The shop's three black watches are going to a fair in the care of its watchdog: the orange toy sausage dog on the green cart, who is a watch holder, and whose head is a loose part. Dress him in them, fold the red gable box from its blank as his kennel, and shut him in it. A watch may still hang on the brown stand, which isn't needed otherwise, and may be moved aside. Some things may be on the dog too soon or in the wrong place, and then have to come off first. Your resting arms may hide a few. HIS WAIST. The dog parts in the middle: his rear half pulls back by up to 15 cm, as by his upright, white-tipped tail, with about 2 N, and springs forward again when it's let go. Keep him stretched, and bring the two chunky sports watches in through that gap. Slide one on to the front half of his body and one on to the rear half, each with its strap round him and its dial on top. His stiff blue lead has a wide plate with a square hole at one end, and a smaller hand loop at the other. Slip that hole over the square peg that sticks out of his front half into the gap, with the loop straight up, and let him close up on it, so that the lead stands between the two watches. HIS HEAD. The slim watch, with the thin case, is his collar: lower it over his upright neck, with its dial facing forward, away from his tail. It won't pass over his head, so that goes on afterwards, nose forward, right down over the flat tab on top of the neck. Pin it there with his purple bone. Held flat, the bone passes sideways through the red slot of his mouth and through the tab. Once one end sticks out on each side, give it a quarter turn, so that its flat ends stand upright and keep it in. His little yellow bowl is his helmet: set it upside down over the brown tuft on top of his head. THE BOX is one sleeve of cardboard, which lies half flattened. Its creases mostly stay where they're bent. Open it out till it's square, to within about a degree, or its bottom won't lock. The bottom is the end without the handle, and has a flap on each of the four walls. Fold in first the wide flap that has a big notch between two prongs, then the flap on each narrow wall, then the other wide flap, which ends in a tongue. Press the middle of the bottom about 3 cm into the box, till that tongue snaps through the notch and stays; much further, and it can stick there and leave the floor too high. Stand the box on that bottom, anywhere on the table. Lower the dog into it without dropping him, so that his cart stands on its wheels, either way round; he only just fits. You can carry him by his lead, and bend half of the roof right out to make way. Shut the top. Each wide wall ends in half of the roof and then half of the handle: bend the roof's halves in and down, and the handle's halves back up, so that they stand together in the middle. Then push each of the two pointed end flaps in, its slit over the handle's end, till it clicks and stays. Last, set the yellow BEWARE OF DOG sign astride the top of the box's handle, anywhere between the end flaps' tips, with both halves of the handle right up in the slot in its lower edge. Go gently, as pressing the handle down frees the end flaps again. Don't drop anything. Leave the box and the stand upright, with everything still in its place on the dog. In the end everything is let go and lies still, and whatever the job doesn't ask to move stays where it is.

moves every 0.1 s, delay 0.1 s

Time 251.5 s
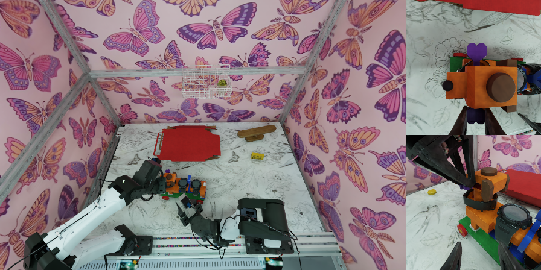C551 R470701317437519575576497564043 L453694331531585542595471490021

L507500498499503474490
L507500498499503474490
L507500498499504474490
L507499498499504474490
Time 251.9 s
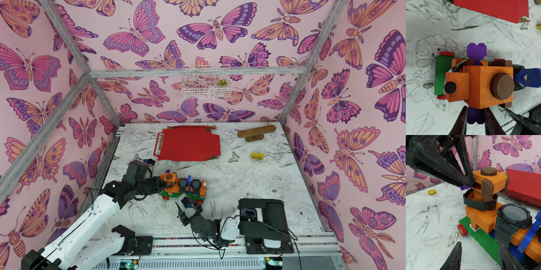C551 R470701317437519575576497564043 L453694331552576540584447492021

L507499498499504474490
L507499497499503473490
L507499497499503473490
L506499496499503473490
